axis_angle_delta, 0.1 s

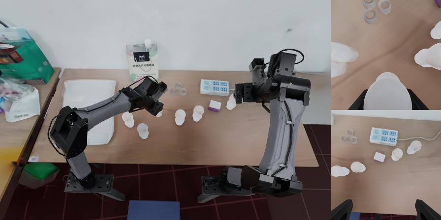R 277 -345 339, 53 2 -85, 3 -100 0, 91. L 348 10 130, 38 -34 -86, -65 -76 1, 53. Camera -134 -46 914, 51 1 -86, 2 -100 -1

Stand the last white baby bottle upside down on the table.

right position: 0.0 -0.4 -0.9; rotation: 0.18 0.97 -0.16 2.7; gripper: 9.2
left position: -0.4 0.3 -0.7; rotation: 0.80 0.54 -0.25 2.1; gripper: 4.7
